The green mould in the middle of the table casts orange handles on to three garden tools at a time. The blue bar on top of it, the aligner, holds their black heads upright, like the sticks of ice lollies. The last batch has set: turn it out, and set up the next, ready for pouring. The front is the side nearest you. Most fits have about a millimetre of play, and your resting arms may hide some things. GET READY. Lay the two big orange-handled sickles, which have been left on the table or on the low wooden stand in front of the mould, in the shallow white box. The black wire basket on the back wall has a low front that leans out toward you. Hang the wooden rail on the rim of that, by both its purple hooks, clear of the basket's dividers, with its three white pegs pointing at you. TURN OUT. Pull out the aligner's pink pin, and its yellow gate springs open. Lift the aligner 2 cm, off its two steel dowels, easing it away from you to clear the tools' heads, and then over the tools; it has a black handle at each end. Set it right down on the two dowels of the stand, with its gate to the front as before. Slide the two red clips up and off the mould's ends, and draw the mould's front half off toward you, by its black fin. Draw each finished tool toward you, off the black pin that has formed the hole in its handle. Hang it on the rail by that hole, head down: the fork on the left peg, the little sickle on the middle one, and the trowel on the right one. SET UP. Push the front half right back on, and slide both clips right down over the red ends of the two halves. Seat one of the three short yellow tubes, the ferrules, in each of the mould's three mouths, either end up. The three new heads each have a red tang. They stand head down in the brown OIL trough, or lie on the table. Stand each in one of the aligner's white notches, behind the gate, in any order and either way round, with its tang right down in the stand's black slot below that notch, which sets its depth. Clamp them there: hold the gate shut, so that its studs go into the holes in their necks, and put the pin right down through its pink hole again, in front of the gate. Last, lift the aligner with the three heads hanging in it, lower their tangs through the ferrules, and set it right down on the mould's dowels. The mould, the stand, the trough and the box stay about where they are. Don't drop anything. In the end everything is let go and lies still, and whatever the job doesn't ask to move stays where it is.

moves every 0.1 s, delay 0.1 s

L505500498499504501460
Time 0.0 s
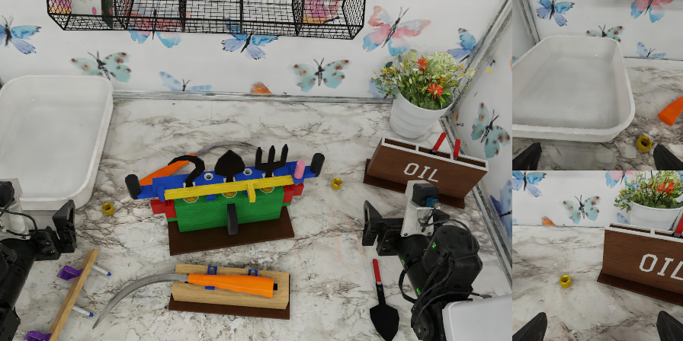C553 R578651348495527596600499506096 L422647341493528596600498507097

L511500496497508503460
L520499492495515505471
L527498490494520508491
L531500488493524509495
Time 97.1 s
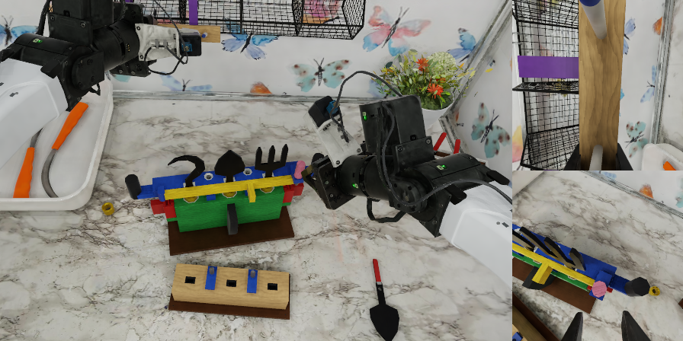C553 R536627347460572558582500557035 L469597396525538589502592460026

L503527515497501500490
L503532514500501501490
L502530511505501500490
L501528509509501500490
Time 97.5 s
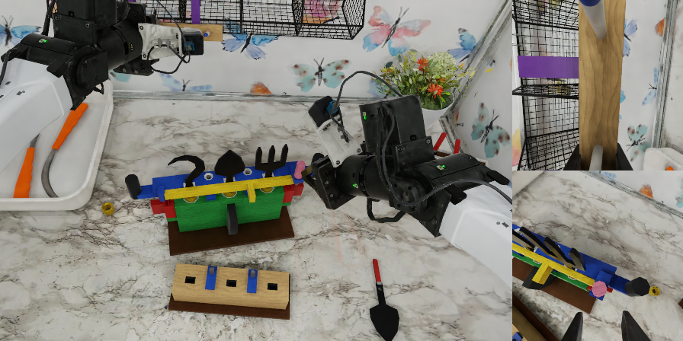C553 R536627347460572558582500557035 L470599398526537589502592461026

L500523506511501501490
L500506504511501500490
L499505502511500501490
L499507501511500501490
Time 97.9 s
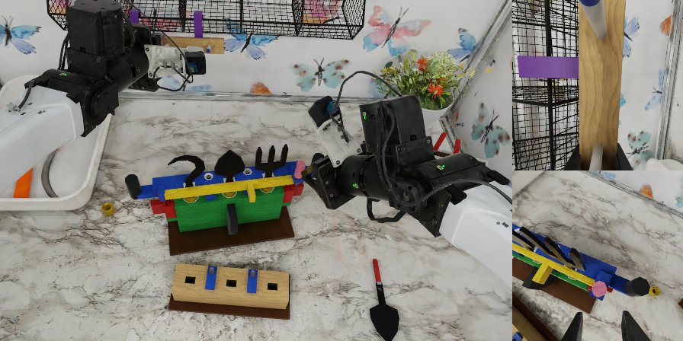C553 R536627347460572558582500557035 L471606401527529592503595469026

L498507501512500502490
L497508502514500502490
L497509503516499502490
L499510503515499502490
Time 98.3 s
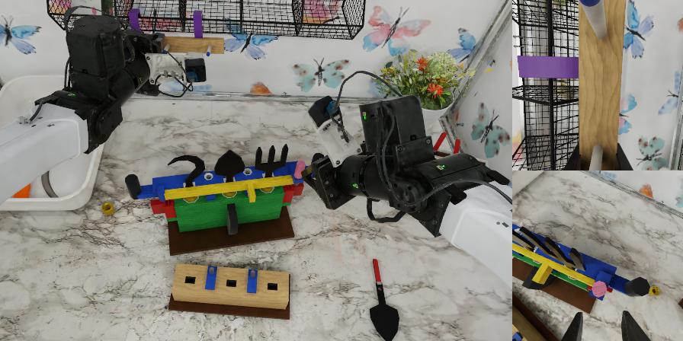C553 R536627347460572558582500557035 L471606401527516595504598482026

L499511503510500503490
L499513504505499503490
L499514504502499502490
L500517504
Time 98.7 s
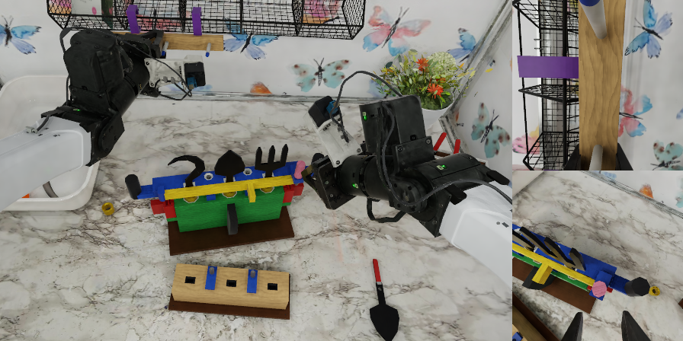C553 R536627347460572558582500557035 L470604401527505596503600494026

L499520504
L499522504498500503490
L499522504498500503490
L499522504498500503490
L500522504498499503490
L500522504498499502490
L500522504498499502490
L499522504498499502490
L499522504498500502490
L499522504498500502490
L500522504498500502490
L500522504498499502490
L500522504498499502490
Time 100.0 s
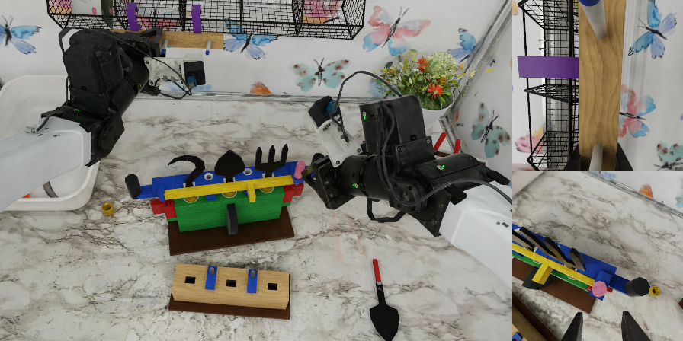C553 R536627347460572558582500557035 L470604401527504596504600495026

L499520504498499503490
L499516503498500502490
L499514502
L500514502
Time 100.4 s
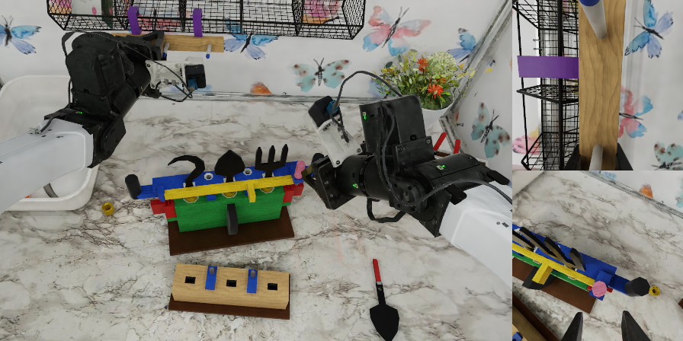C553 R536627347460572558582500557035 L471605402527504596503600495026

L499514502
L499514502
L499514502
L499514502
L499511502496499502490
L499507502493499502490
L499503502491498502490
L499500502488498502490
L498497501485499501490
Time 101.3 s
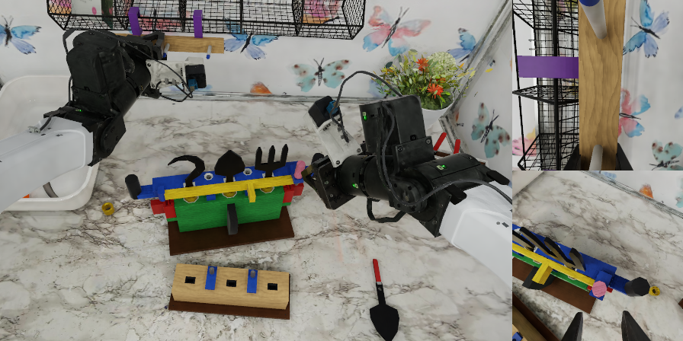C553 R536627347460572558582500557035 L471606402527508596502600491026

L497496500482498500490
L498497499485498499490
L498498498490499499490
L498499498495499499490
